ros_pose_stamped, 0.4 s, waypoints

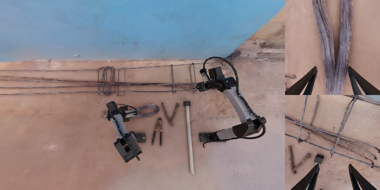R 370 -201 181, 27 10 -96, 35 -94 0, 69. L 190 347 46, 21 -33 -92, -98 -12 -18, 74. Camera 70 229 1076, 25 0 -97, -1 -100 0
right_pose: {position: {x: 0.3704, y: -0.2015, z: 0.1811}, orientation: {x: -0.974, y: -0.174, z: -0.145, w: 0.026}}
right_gripper: {position: 0.0690}
left_pose: {position: {x: 0.1903, y: 0.3470, z: 0.0463}, orientation: {x: 0.722, y: -0.662, z: 0.193, w: 0.053}}
left_gripper: {position: 0.0738}

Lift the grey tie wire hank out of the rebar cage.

right_pose: {position: {x: 0.3704, y: -0.2015, z: 0.1809}, orientation: {x: -0.973, y: -0.176, z: -0.147, w: 0.023}}
right_gripper: {position: 0.0701}
left_pose: {position: {x: 0.2004, y: 0.3519, z: 0.1413}, orientation: {x: 0.754, y: -0.625, z: 0.198, w: 0.042}}
left_gripper: {position: 0.0747}
